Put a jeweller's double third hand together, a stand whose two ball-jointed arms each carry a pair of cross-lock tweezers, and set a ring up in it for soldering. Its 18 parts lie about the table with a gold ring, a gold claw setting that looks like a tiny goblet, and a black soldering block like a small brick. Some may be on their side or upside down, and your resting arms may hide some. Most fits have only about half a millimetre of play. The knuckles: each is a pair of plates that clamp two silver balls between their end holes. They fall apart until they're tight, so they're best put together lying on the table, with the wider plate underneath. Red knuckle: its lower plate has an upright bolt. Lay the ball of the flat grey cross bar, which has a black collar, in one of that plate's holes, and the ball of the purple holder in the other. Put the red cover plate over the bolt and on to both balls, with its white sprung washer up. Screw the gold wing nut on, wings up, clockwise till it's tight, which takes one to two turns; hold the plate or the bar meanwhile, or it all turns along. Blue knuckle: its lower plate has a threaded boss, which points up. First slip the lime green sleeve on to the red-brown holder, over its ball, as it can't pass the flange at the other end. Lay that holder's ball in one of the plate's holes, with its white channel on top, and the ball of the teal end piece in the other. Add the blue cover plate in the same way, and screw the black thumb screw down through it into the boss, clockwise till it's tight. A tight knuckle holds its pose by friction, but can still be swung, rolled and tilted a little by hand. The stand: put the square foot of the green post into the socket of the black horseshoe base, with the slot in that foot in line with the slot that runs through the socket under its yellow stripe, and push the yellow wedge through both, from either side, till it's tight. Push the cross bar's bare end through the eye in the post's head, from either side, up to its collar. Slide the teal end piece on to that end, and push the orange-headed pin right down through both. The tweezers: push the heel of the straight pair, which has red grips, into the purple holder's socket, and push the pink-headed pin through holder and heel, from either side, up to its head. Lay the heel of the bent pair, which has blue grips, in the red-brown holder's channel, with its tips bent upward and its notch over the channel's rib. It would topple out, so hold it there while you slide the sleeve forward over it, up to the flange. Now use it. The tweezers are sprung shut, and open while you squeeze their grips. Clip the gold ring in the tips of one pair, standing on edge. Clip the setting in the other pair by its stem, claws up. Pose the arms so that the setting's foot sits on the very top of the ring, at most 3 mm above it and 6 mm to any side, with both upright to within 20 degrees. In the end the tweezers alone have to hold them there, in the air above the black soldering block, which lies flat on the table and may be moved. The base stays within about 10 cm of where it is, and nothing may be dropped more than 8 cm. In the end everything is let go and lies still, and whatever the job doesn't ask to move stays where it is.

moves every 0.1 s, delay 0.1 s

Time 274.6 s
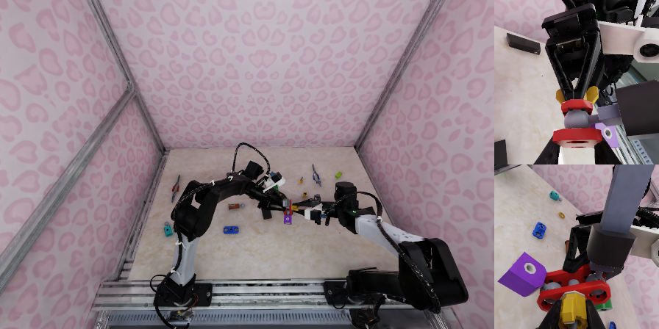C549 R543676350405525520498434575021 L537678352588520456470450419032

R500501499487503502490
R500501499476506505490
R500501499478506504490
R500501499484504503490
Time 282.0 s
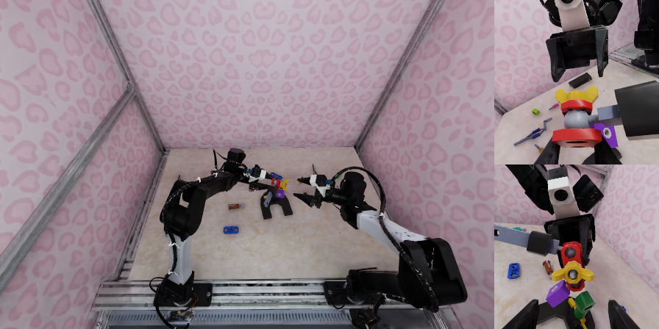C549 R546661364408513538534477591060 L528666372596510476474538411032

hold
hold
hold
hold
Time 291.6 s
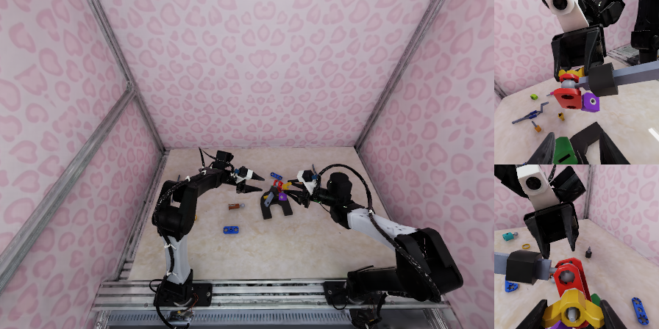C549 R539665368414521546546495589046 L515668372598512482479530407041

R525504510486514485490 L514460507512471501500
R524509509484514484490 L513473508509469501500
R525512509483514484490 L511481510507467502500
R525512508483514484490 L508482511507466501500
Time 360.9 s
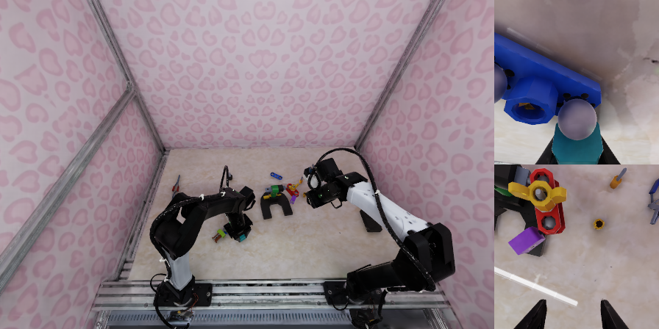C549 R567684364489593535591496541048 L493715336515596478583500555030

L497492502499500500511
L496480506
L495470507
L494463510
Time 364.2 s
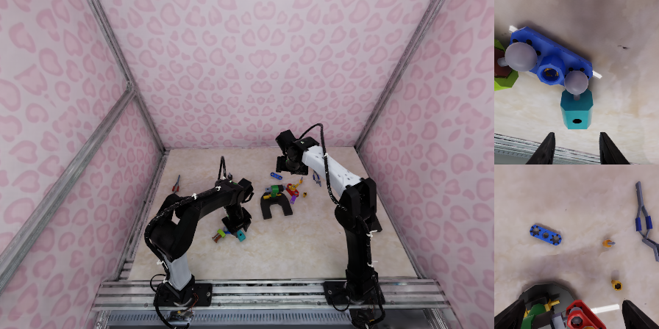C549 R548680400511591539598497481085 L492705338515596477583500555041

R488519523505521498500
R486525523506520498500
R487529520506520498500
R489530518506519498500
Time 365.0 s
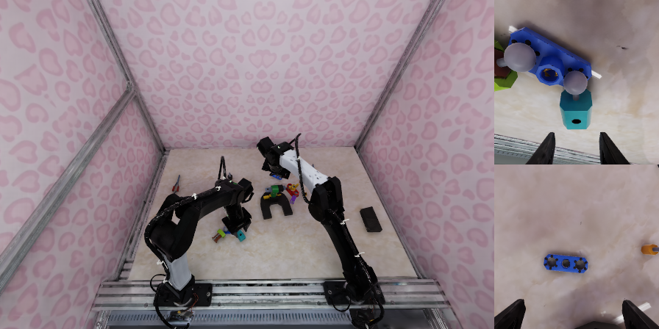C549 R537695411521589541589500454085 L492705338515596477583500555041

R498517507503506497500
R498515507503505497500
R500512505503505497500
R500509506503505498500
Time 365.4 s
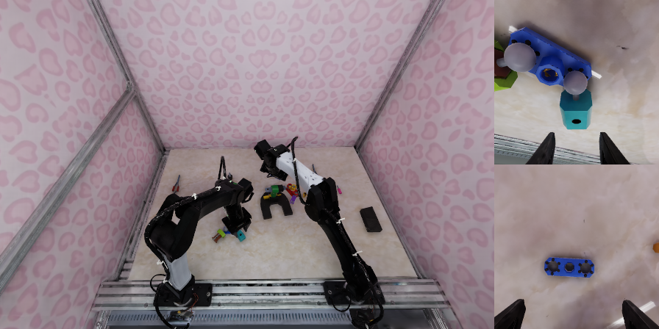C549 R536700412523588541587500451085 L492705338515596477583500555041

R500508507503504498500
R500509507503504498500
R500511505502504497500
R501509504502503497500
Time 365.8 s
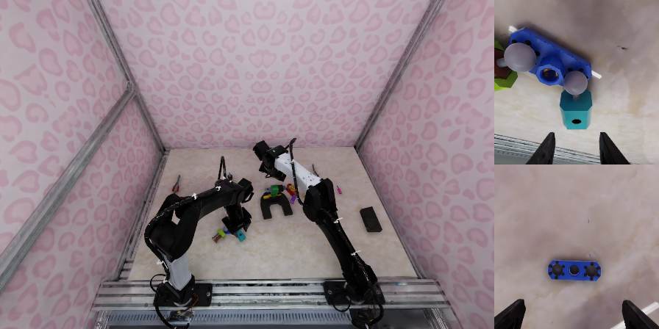C549 R535702414523588542586501449085 L492705338515596477583500555041

R502506503502503497500
R505504501501503497500
R505503501501503497500
R505503501501503497500
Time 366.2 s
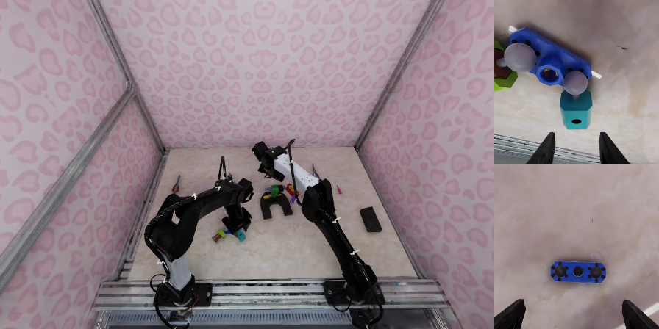C549 R534703414523588542586502449085 L492705338515596477583500555041

R505503501501502497500
R505504500501502497500
R504503500
R503504499
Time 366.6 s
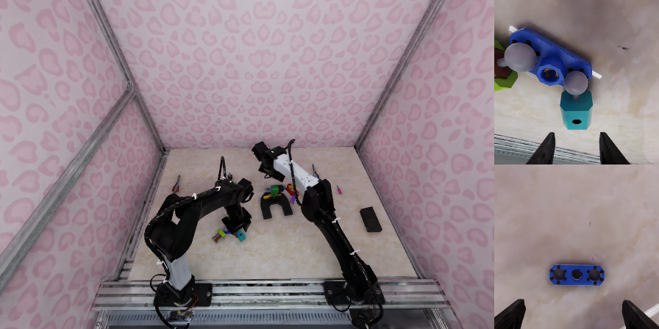C549 R535703415526587543585501447085 L492705338515596477583500555041

R501503499
R500504498
R499502499
R499502499
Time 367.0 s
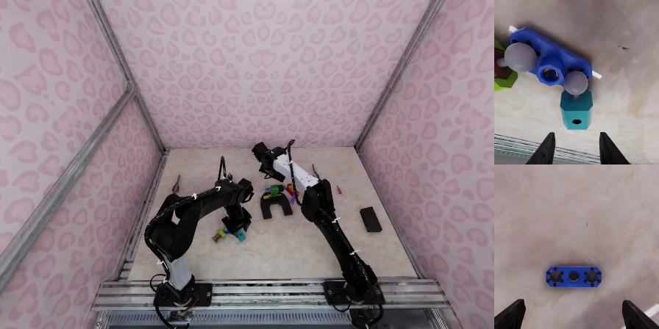C549 R535704415527586543584500446085 L492705338515596477583500555041

hold
hold
hold
hold
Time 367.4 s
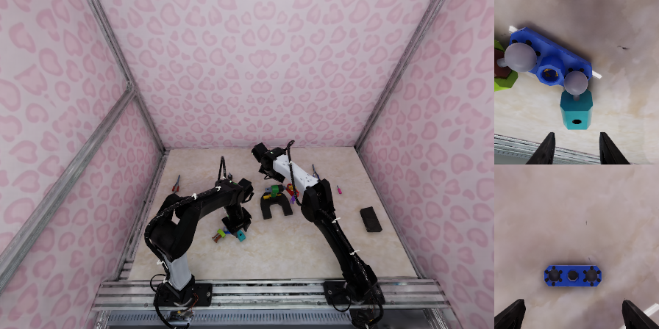C549 R535705414527586543585500447085 L492705338515596477583500555041

hold
R503506505
R505512508
R507516510
R506517510
R507517510
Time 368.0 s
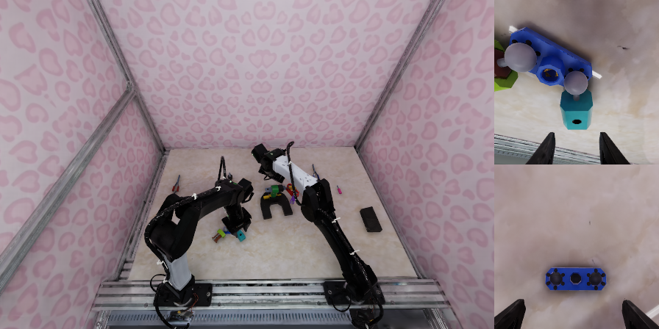C549 R535707416527586543584501446085 L492705338515596477583500555041

R507515509
R506513507
R505512506
R504513506
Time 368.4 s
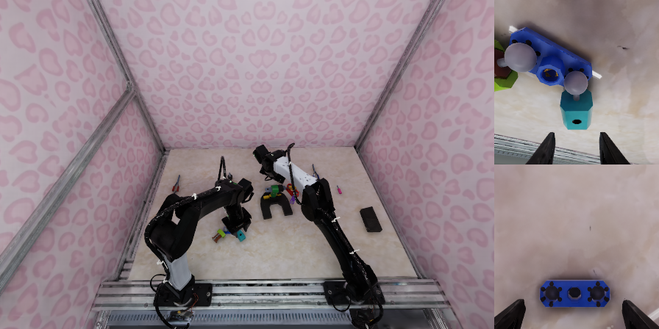C549 R537710418527586544584501446085 L492705338515596477583500555041

R504511505
R504510504
R504508504
R503506503
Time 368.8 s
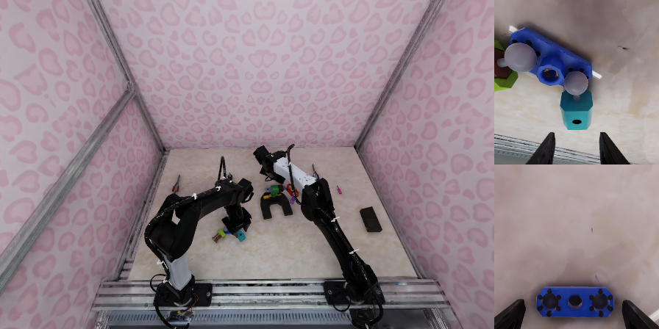C549 R537712419527586544584501446085 L492705338515596477583500555041

R503506502
R503506502
R503505502
R503506501
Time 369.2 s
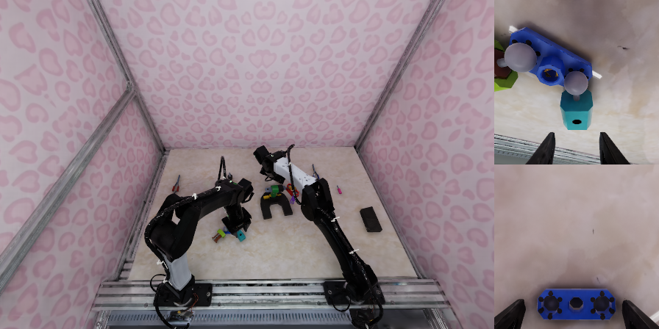C549 R537713419527586544584501446085 L492705338515596477583500555041

R503504501
R501502501
hold
R498500500
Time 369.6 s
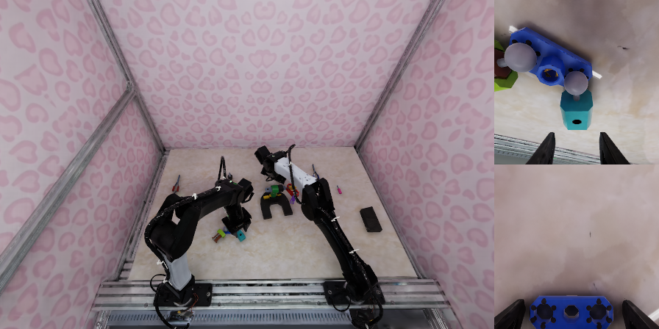C549 R538714419527586543585500447085 L492705338515596477583500555041

R498500500
hold
R499499500500500500460
R499498500500501500460
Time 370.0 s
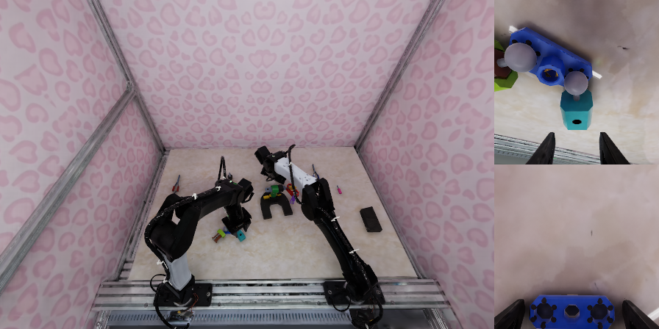C549 R538714419527586543585500447076 L492705338515596477583500555041

R499498500500501500460
R500498500500501500460
R501498499500501500460
R501497499
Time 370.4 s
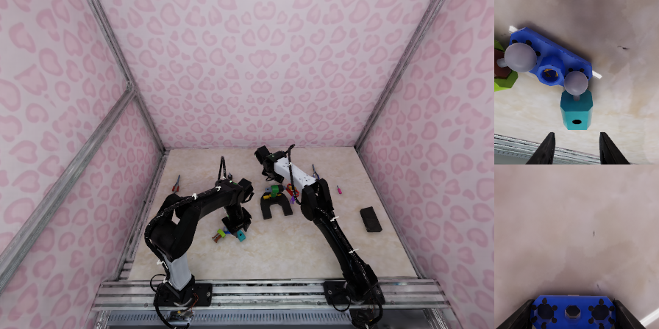C549 R538715420527586543585500447067 L492705338515596477583500555041

R501498499
R501498499
R501498500
R501498500
R501498500
R500498500
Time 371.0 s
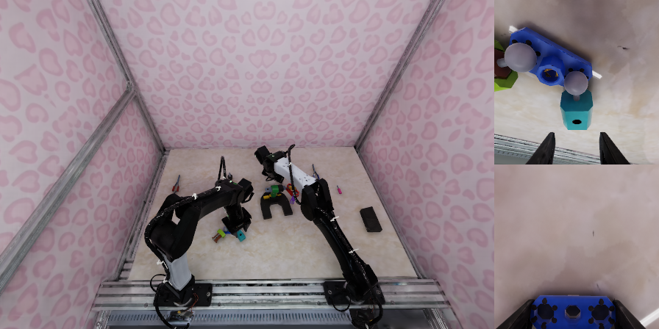C549 R538715420527586543585500447067 L492705338515596477583500555041

R500498500
R500498500
R501498500
R500498500
R501498500
R500498500
R501498500
R504485495501500501490 L501487506501507495500
R508472491 L502475512501513490500
R495471496505500509490 L504468516502518485500
R478472508512501517490 L506468516503521482500
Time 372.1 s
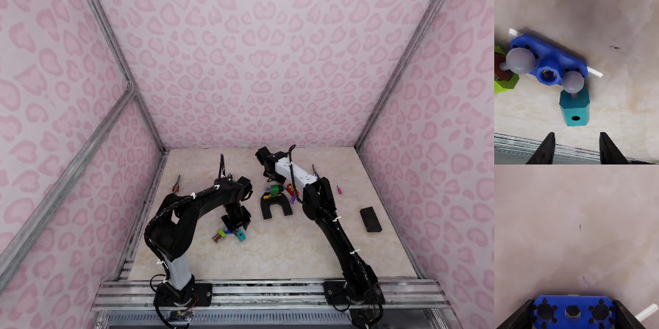C549 R540713416528587540584498446067 L492702340517596477586497551041

R465478516516502524490 L506473510503523482500
R459483520517502527490 L507476507503525482500
R455482520518502529490 L508477509504524481500
R452477519518501530490 L508477510505524480500
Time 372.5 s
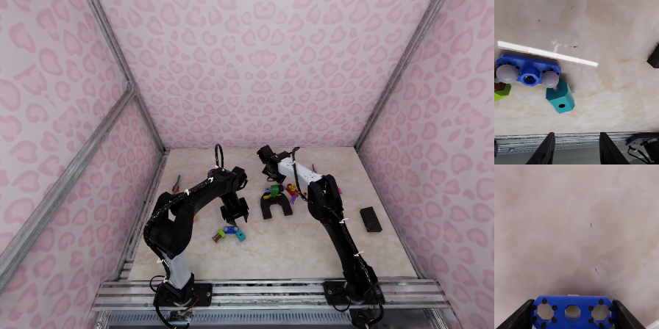C549 R536711418516587547581515444067 L493695345527593476593481532041

R451469518519500531490 L508477511507523479500
R451463518520499532490 L508476511509523478500
R453459515520498533490 L509476512510523478500
R454457513520498533490 L509476513511522478500
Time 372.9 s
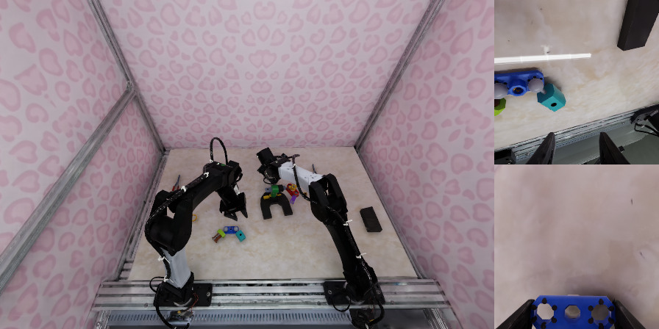C549 R526710419498582557574540446067 L494691348538589474593464512041

R454454510519497533490 L510476514512522478500
R454450508519496533490 L509476514514521478500
R456447504519494534490 L508475514515520478500
R459444501519494534490 L508474515516520477500
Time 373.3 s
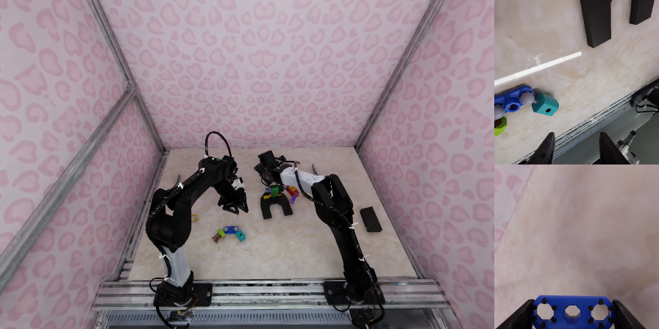C549 R518705419479572566561562451067 L495686352548584475585448491041

R462440497519493534490 L508474516517519478500
R463437494519492534490 L508474516518519478500
R465434488519490533490 L507474515519518478500
R467431485520490533490 L507473516520518478500
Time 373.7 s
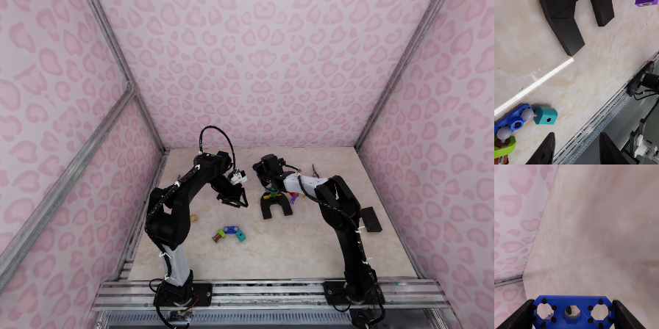C549 R511699416461557572544580460067 L495681356558578477572437469041

R471429479520489533490 L506473517521517478500
R473427476520488533490 L506472517521516478500
R478427471519487532490 L506472516522515478500
R481426469520486532490 L505472516522515479500
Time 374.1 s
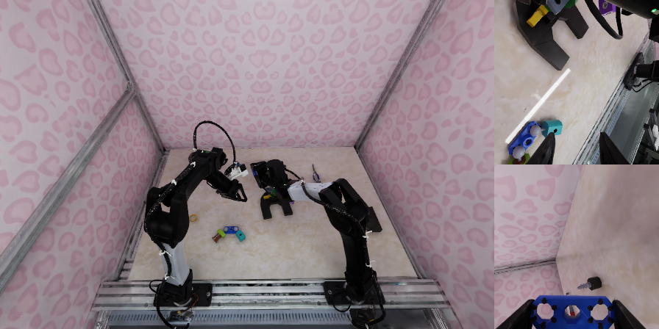C549 R506689409445539574526592471067 L495677361567571480555434450041

R484435475517488526490 L506476513518512483500
R487436472517488524490 L505476514518511483500
R491436467517488524490 L505476513519510483500
R493442466516488522490 L504477512517509484500
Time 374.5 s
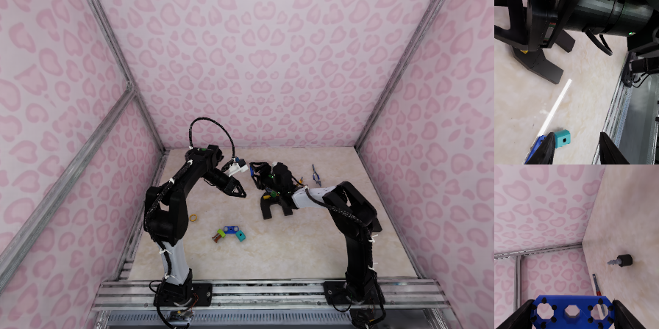C549 R504680402434520572508598480067 L495673364574565482541436435041

R495440463517487522490 L504476513518508484500
R497440460517487522490 L504475514520508484500
R499443459517487521490 L503475514520508485500
R501442456517486521490 L503474515521508485500
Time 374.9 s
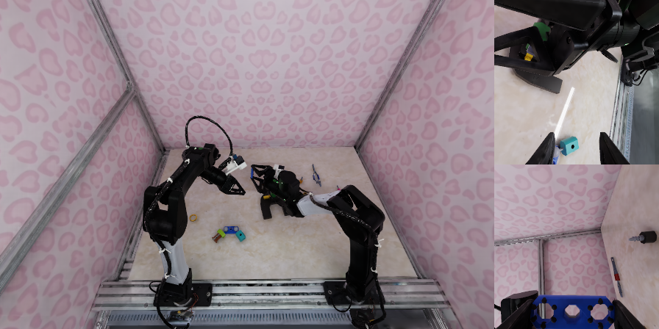C549 R505672392427505568495599487067 L495670366579560484530441425041

R503442454517486520490 L503473516521508485500
R506444451517486520490 L503474515521508484500
R503450461516489516490 L503478512516506487500
R500458474514491513490 L502477513519506486500
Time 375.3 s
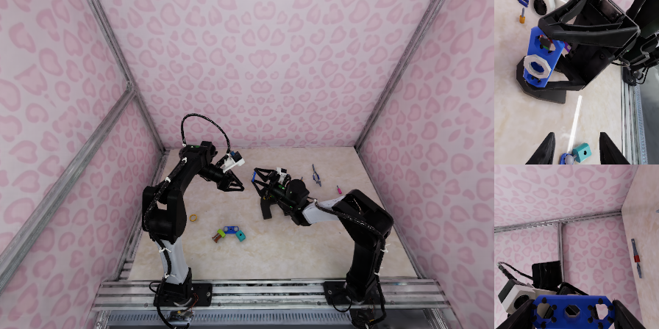C549 R506664382421490561482598493067 L494667369583555487520451415041

R498467483511494509490 L502473515523507484500
R499474487509495507490 L501470517527507482500
R499477488508496505490 L500468518530508481500
R499478489508496505490 L501467517531508481500
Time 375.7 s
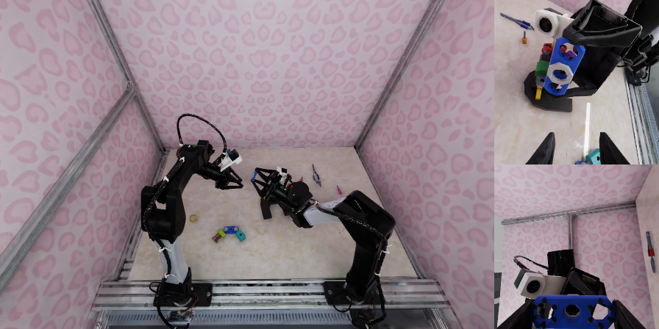C549 R506660379420483558477597496067 L494664371587548491511462408041

R499481490508497504490 L502467515530508482500
R499486493506498503490 L503470512525506485500
R499492496504499502490 L506472508521505486500
R500496498 L508474505517504487500
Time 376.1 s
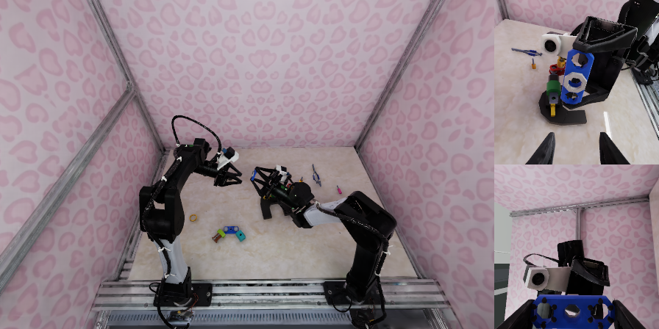C549 R506656377419477554473596501067 L493660375592540495502481402041

L509475502515504487500
L510475499514504488500
R500502501 L510473497515504488500
R500502501 L509471496514504489500
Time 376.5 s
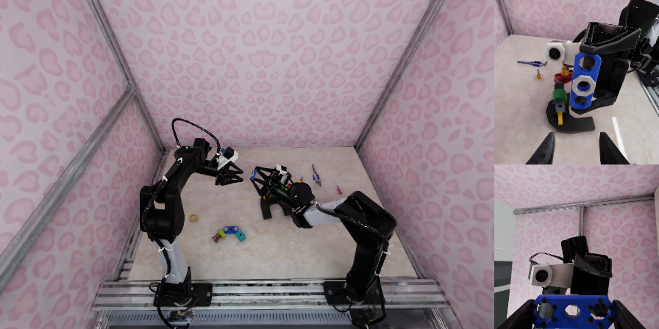C549 R506654376419475554472596503067 L495659377594534496500489401041

R500502501 L508471495512504490500
R500502501 L507472495510503492500
R500502501 L506475495508503493500
R500502501 L505476494507503493500
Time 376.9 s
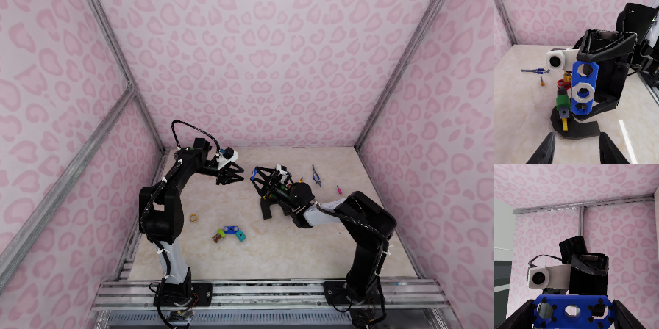C549 R506654376419475554473596503067 L495658377595531497499495400041

R500502501 L505477494506503493500
R500502501 L505477494506503494500
R500502501 L504480495506502495500
R500502501 L503485497504501496500
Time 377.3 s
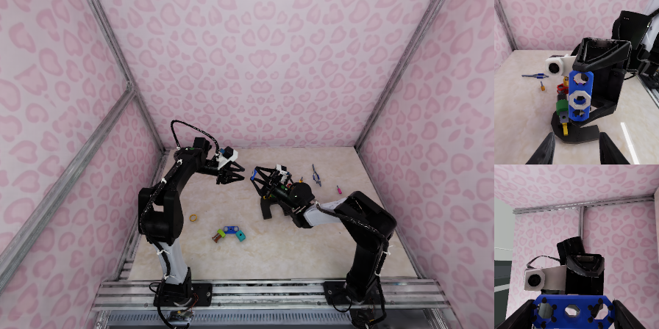C549 R506654376419475554473596503067 L496655376596529497497498400041

R500502501 L501492499502501498500
R500502500
R500502500 L500503501
L500504502
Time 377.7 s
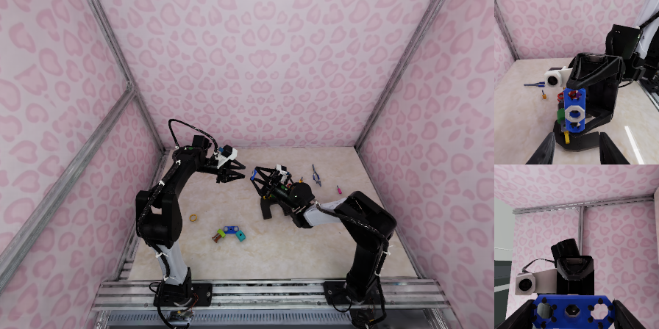C549 R506655376419476554473596503067 L497651375597525497496501400041

L500503502
L500504503
L500504503
L500505502
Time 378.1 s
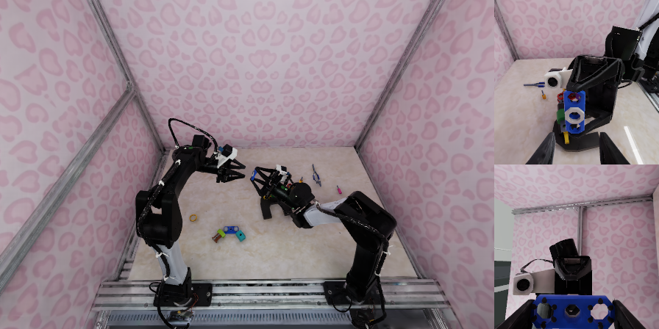C549 R506655376419476554473596503067 L497651375597525496496501400041

L500505501
L500503501
L500502501
L500502500
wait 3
L508503501500501500500
L515505501
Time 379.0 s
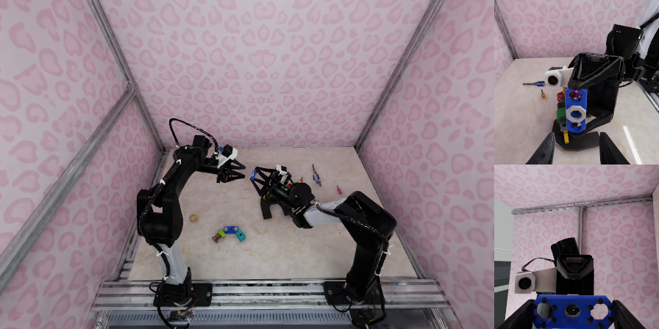C549 R506655376419476554473596503067 L497652375597526496496500400041

L519507501500502500500
L517508501
L513505503
L510505504
